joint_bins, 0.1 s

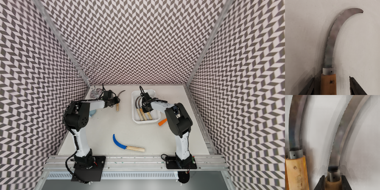R joints 29 118 80 -31 3 6, 405 -87 27, 33 13 -94, 39 -92 0, 21. L joints -8 120 71 2 7 -29, 511 211 24, 63 -22 -74, 17 -90 41, 48. Camera -42 -58 798, 63 1 -78, 0 -100 -1

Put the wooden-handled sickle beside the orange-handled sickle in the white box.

128 128 128 128 128 128 89 128 130 128 131 128 128 132
